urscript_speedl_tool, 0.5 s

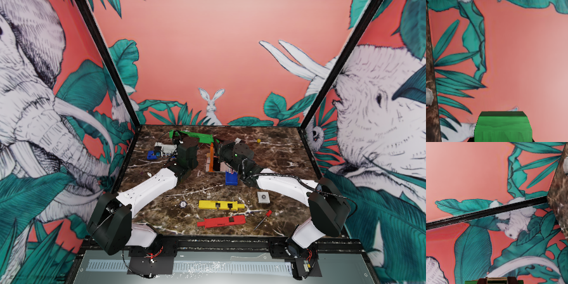R 18 595 506, -56 9 83, -11 98 -18, 16. L -159 579 521, -43 12 89, 10 -98 18, 36. Camera 874, 1 77 64, 100 -1 0

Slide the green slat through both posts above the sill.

speedl(in_tool([0.000, 0.002, 0.001, -0.01, 0.00, -0.01]), a=5) # right
rq_move(250) # right
speedl(in_tool([0.000, 0.001, 0.000, 0.00, 0.00, 0.00]), a=5) # left
rq_move(121) # left
